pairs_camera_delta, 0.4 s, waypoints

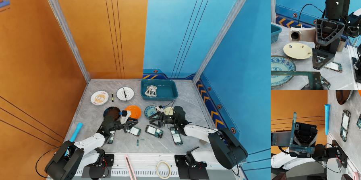R 106 205 756, -99 5 11, 12 71 70, 60. L 6 208 736, 97 -15 20, 25 55 -79, 14. Camera 874, 0 -65 -76

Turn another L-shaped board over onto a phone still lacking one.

R: position x=-28 y=+18 z=+18 rotation rx=-6.3 ry=+10.4 rz=-7.5 grip=+1 | L: position x=-29 y=+10 z=+16 rotation rx=-19.5 ry=-12.9 rz=-11.8 grip=-7
